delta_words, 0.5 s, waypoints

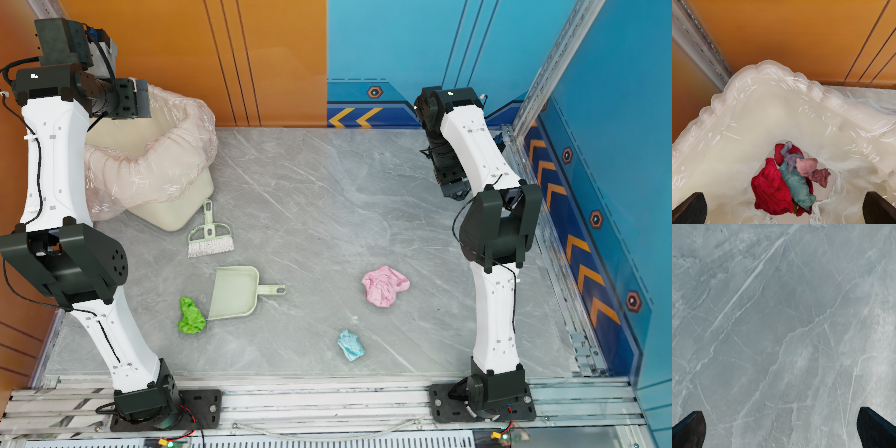R 285 711 569, 40 92 6, 14 1 -99, 91. L -411 539 618, -12 70 70, 99 6 11, 92. Camera 851, 2 85 53, 100 -2 0

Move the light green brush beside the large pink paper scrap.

R right 0 open 1 L right 76 up 13 near 45 tipnear 7 cw 22 tipleft 12 close 59
